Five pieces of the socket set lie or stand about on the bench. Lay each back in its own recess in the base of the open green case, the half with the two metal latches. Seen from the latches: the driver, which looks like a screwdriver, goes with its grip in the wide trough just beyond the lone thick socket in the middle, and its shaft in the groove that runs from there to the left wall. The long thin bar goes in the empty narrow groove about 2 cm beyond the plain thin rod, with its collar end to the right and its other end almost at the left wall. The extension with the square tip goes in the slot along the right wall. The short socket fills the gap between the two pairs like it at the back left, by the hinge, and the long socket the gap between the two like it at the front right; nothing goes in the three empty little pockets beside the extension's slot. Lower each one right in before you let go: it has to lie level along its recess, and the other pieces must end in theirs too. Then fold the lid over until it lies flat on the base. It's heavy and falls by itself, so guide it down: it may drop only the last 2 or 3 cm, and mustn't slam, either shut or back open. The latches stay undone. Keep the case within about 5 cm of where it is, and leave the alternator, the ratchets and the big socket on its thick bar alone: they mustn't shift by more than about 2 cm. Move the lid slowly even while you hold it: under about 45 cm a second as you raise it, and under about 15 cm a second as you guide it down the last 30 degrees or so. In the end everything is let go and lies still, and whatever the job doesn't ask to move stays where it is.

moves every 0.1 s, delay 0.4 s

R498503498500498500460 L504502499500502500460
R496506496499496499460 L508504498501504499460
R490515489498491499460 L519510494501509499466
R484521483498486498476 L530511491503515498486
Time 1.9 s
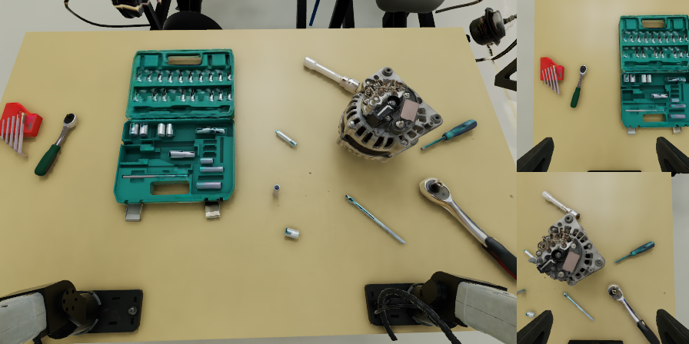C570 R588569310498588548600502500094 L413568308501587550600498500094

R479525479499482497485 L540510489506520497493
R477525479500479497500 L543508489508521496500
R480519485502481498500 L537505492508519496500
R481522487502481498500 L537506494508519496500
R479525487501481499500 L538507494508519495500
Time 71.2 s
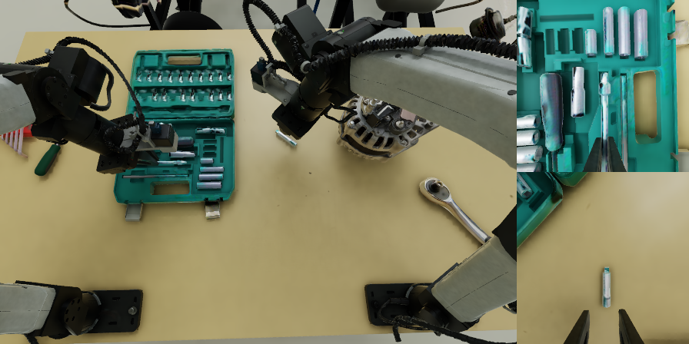C570 R517625325478596518564500577027 L452630307545589498498498400006

hold
hold
hold
R501505500500500500508 L501501499
R501509500500500500508 L501502499
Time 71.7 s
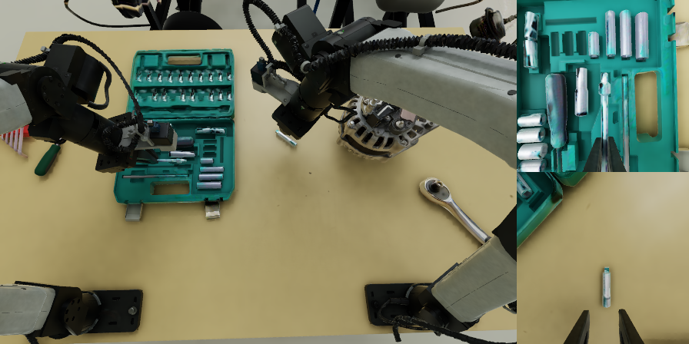C570 R517625325478596518564500577027 L453629307545589499498500400006

R502519500500500499505 L502503499
R502527501 L502505499
R501531503500501500500 L502506498
R500532504 L502507497
R500527505 L502508496
R500523505 L501510495
R499519505 L501512494
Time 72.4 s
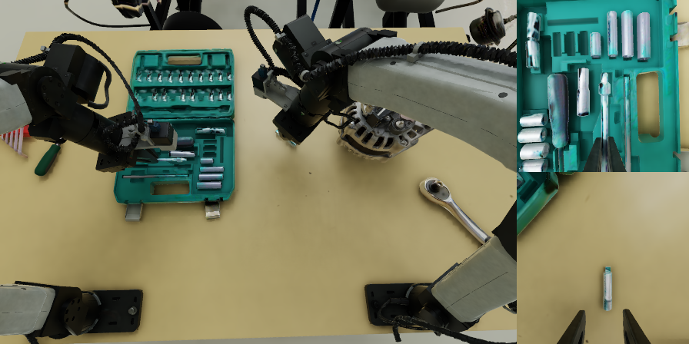C570 R518629324479596518564500577034 L453629308545589500498501400006

R499515504 L501512492
R500514503 L501515491496500500500
R500512502 L501518491496500500500
R501511501 L501517491496500500500
R502511500 L501519491496500500500
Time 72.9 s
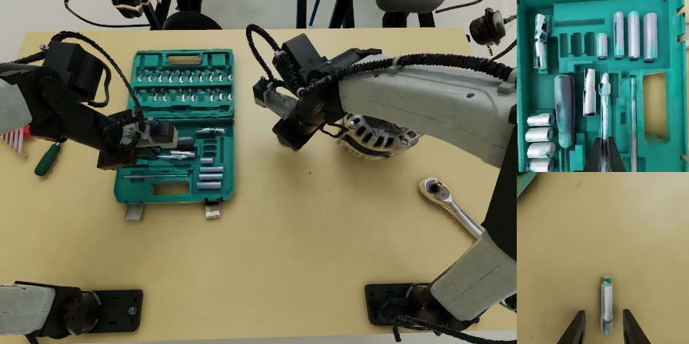C570 R518637324479596518564500577034 L453629309546589503499504400006

R502510500 L501520492496500500500
R502510500 L501519491495500501500
R502508500 L501518491495500501500
R501505500 L501518491495500501500
R500503500 L501518490494500501500
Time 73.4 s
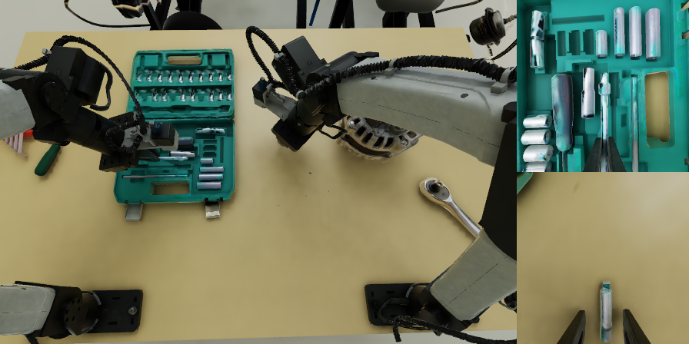C570 R518638325478596519564499577034 L453631309546589503499505400006

R500503500 L501518490494500501500
R500502500 L501517490494500501500
R500503500 L501517489493500501500
R500503500 L501517489493500501500
R500502500 L501517488493500501500
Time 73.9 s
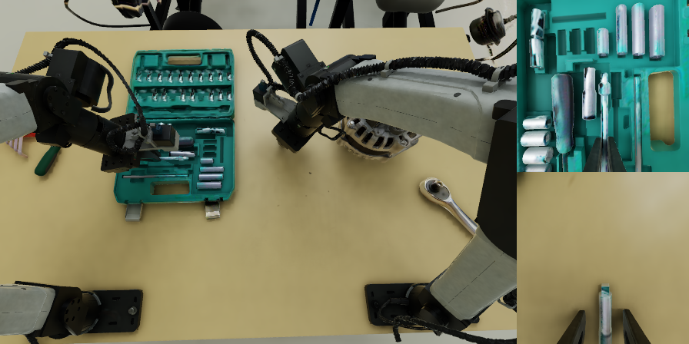C570 R518640325479596518564500577034 L453631310546589505499506400006

R500503500 L501515490494500501500
R500503500 L501508494497500500500
R500503500 L500504498
R500503500 L500504497
R500502500 L500504497
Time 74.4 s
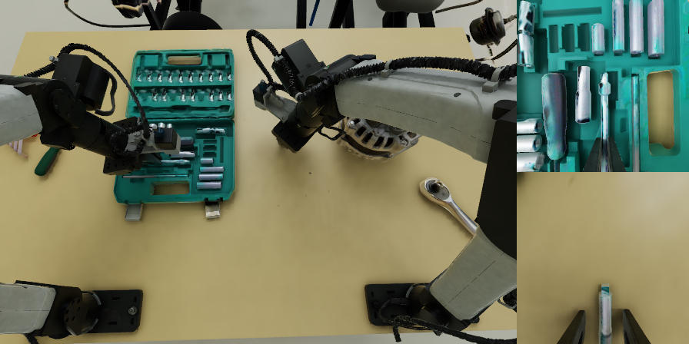C570 R518640325479596518564500577034 L453634308546589502499503400006

R500503500 L500504498
R500502500 L500503498
R500502500 L500503498
R501502500 L500503498
R501502500 L500503498
R501502500 L500503498
R501502499 L500503498
R501502499 L500501497
R501502499 L500498496
R501502499 L500498496
R501502499 L500497496
R501502499 L500498495
R501502499 L500498496
R501502499 L500500496
R501502499 L500502496
R501502499 L500503496
R501502499 L500504496
R501502499 L500504496
R501502499 L500504496
R501502499 L500504496
R501502499 L500504495
R501502499 L500503495
R501502499 L500503496
R501502499 L500503495
R501502499 L500503495
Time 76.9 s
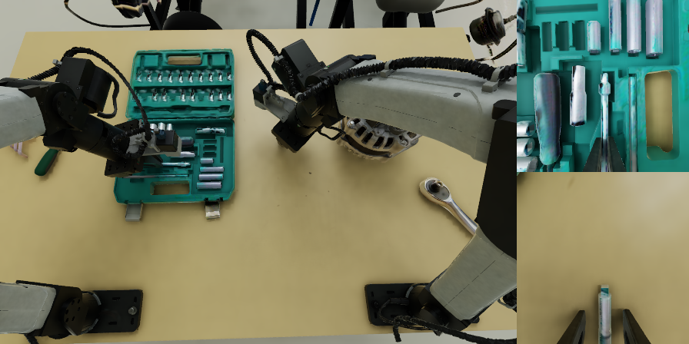C570 R518640325479596519564500576034 L453635308546589501499502400006

R501502499 L500503496
R501502499 L500503496
R501502499 L500503495
R501502499 L500503495
R501502499 L500503496
R501502499 L500499496
R501502499 L500494495
R501502499 L500492496
R501502499 L500490495
R501502499 L500490496
R501502499 L500490496
R501502499 L500490496
R501502499 L500490496
R501502499 L500490496
R501502499 L500490497
R501502499 L500490500
R501502499 L500491500
R501502499 L500493501
R501502499 L500495503
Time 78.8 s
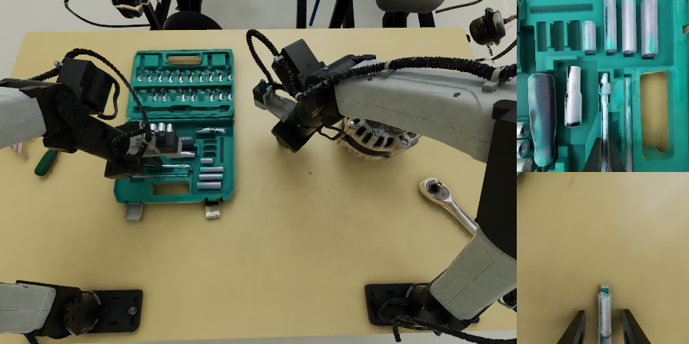C570 R518640325479596519564500576034 L453635307546589500499500400006

R501502499 L500497507
R501502499 L500498507503501500500
R501502499 L500498506
R501502499 L500499505
R501502499 L500501503
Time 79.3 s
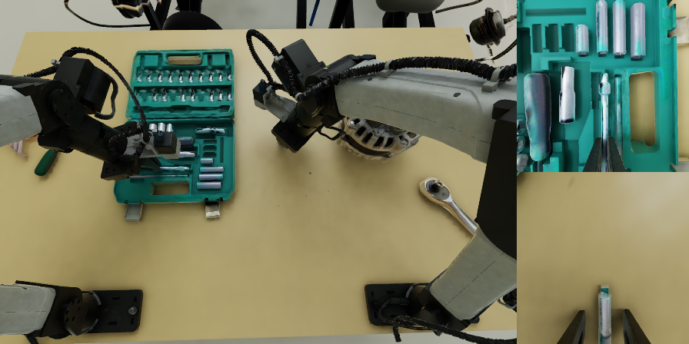C570 R518640325479596519564500576034 L453633305545589498499498400006

R501502499 L500501502
R501502499 L500501502
R501502499 L500501502
R501502499 L500501502
R501502499 L500501502
R501502499 L500501502
R501502499 L500501502
R501502499 L500501502
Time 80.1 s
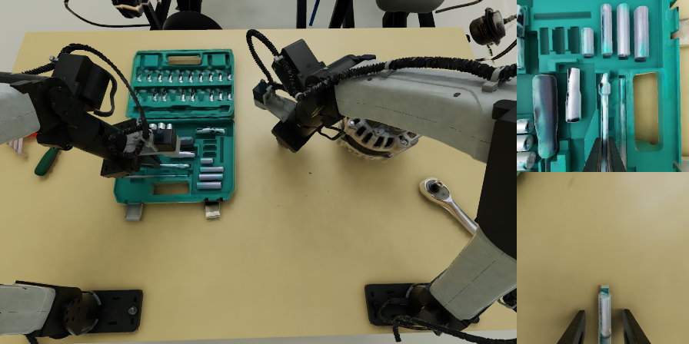C570 R518640325479596519564500576034 L453632306545589499499499400006

R501502499
R501502499
R501502499
R501502499
R501502499 L499502500
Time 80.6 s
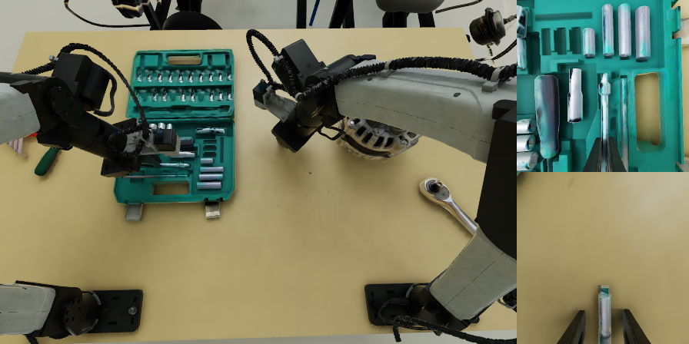C570 R518640325479596519564500576034 L453632306546589499498500400006

R501502499 L499504500
R501502499 L499506500
R501502499 L499508499
R501502499 L499510498
R501502499 L499513497
R501502499 L499514495
R501502499 L499515493496499501500
R501502499 L498514491496499501500
R501502499 L498514490495499501500
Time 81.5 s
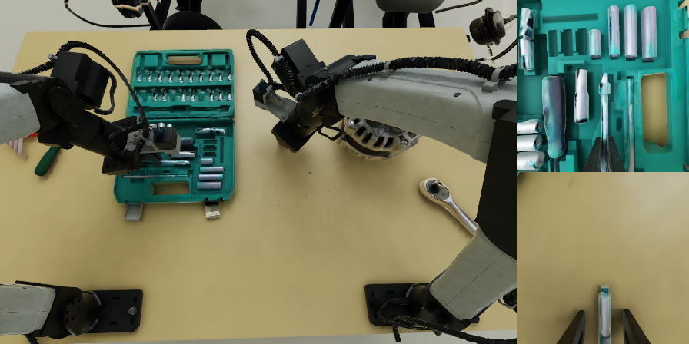C570 R518640325479596519564500576034 L453632308546589502498503400006

R501502499 L498514489495499501500
R501502499 L498513489495499501500
R501502499 L498513488495499501500
R501502499 L498513488494499501500
R501502499 L498511490495499501500
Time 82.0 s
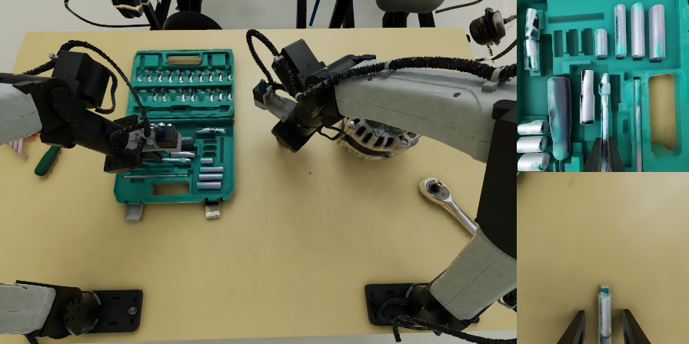C570 R518640325479596519564500576034 L454633309546589504498505400006

R501502499 L499506495497500501500
R501502499 L499503496
R501502499 L499503496
R501502499 L499503496
R501502499 L499503496
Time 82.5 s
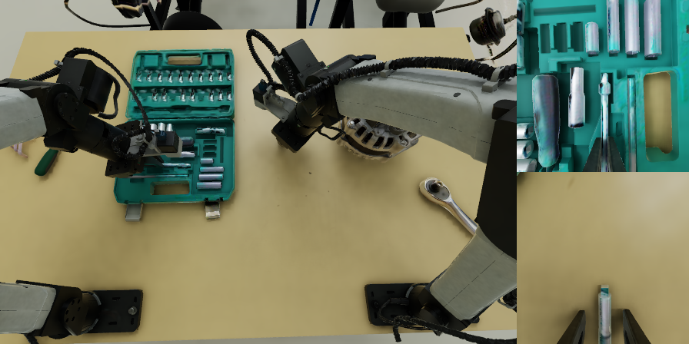C570 R518640325479596519564500576034 L453635308546589501498502400006

R501502499 L499503496
R501502499 L499503496
R501502499 L499503497
R501502499 L499503497
R501502499 L499503497
R501502499 L499503497
R501502499499500499495 L499503497498500500514
R501502499499500499495 L499503497498500500512
R501502499499500499492 L499501498499500500507
R501502498499500499492 L499501495
R501502498499500499492 L499501495
R501502497498500499492 L499501495
R502502497498500499492 L499501495
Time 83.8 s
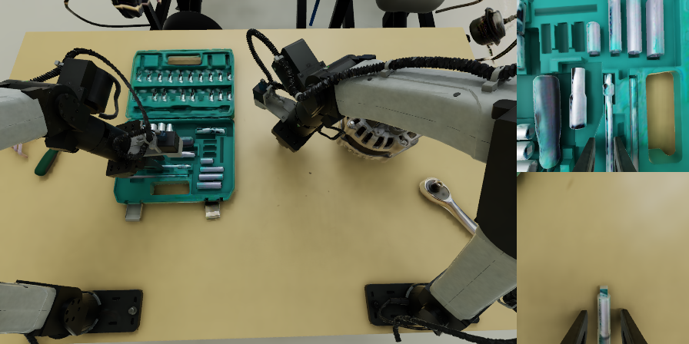C570 R518640325479596519565499576029 L453635308546589502498503400017

R502502497498500498492 L499501495
R502502496498500498493 L499501495
R502502496498500498494 L499501496
R503502496498500498495 L499501496
R503502496498500498495 L499501496
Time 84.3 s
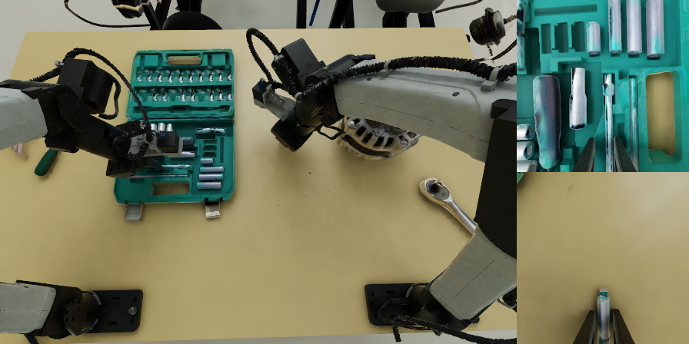C570 R518640326478596519565500576015 L453635308546589502498503400017

R503502496498500498495 L499501496
R503502496498500498506 L499501496
R503502496 L499501496
R503502496 L499498496
R503502496 L499495496
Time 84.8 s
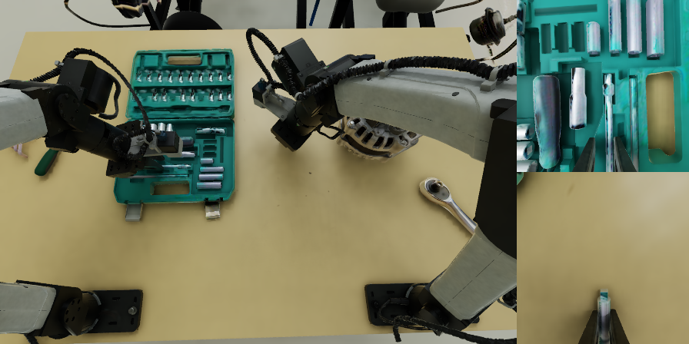C570 R518640326478596519565500576010 L453635308546589502498503400017

R503502496 L499487496
R503502496 L499478496
R503502496 L499468503
R503502496 L500457513503499499500
R503498496498502498500 L501454528506499498500
R503493496498504498500 L503453546512500496500
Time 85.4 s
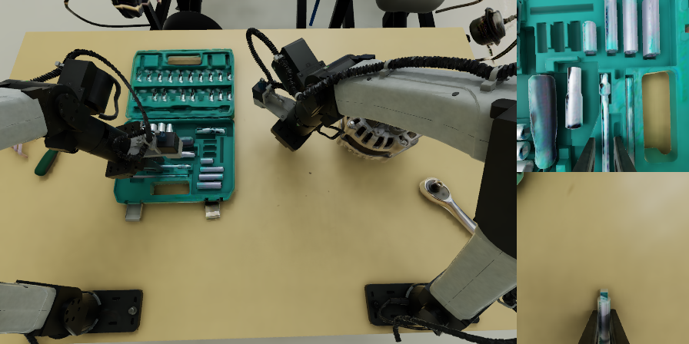C570 R518640326478596519565500576010 L453635306546589499498500400017

R503492496498505498500 L503460549514500496500
R500483496498508498500 L502468552514500495500
R496473496499510498500 L502472554514500495500
R493465495499513499500 L503470562516500494500
R491465497501510500500 L503471553516500494500
